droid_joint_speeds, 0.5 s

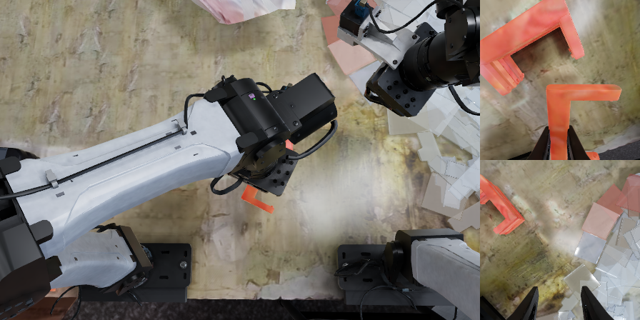R joints 2 73 64 -66 -13 -48, 254 -170 168, 23 24 -94, 78 -62 4, 45. L joints -57 86 59 -60 0 -30, 143 6 88, 3 -3 -100, -45 -89 1, 18. Camera -1 -2 708, 25 6 -97, 1 -100 -6

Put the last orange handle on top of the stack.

[-0.61, 0.07, 0.25, -0.15, -0.04, 0.06, 0.51, 0.29, 0.30, 0.36, 0.01, -0.05, 1.80, 1.00]
